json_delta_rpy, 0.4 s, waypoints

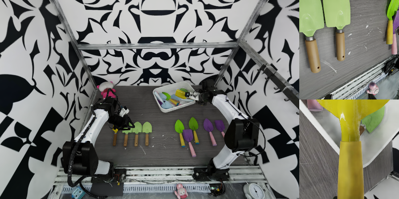R 454 -294 170, 56 -3 -83, 80 -23 55, 24. L 236 177 168, -2 -63 -78, 1 -78 63, 38. Camera -120 64 884, 63 -1 -78, -1 -100 0

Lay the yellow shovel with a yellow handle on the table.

{"right": {"position": {"x": -115.1, "y": -14.9, "z": -20.9}, "rotation": {"roll": 9.4, "pitch": 11.3, "yaw": -32.3}, "grip": 0.00}, "left": {"position": {"x": 1.3, "y": -0.3, "z": 2.3}, "rotation": {"roll": -0.1, "pitch": -0.4, "yaw": -0.1}}}
